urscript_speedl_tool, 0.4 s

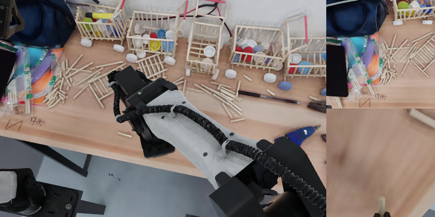R -18 646 171, -1 100 1, 22 1 -98, 3. L -294 389 321, 8 90 43, 98 1 -20, 94. Camera 683, 0 93 37, 100 0 0

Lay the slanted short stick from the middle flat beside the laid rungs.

speedl(in_tool([0.054, 0.031, -0.051, -0.01, 0.01, -1.21]), a=5) # right
rq_move(255) # right
speedl(in_tool([0.000, 0.000, 0.000, 0.00, 0.00, 0.00]), a=5) # left
rq_move(0) # left
